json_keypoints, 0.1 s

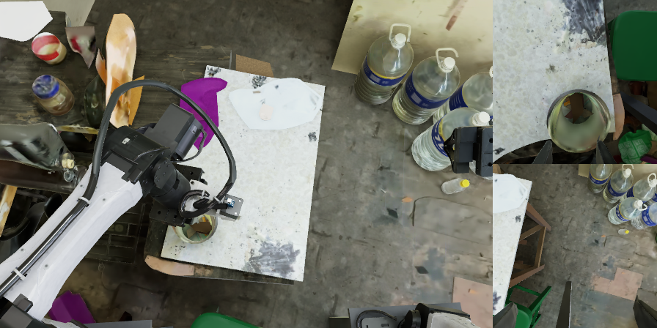R 273 -354 330, 47 -2 -88, -1 -100 1, 92. L 237 92 172, -12 -27 -95, -94 34 2, 33. Camera 51 3 915, 34 -1 -94, -5 -100 -1
{"right": {"points": [215.7, -352.3, 435.7, 273.2, -298.3, 329.5, 272.1, -410.1, 330.8]}, "left": {"points": [251.6, 125.2, 286.3, 212.0, 101.2, 172.5, 261.8, 83.5, 171.2]}}

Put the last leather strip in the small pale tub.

{"done": true}
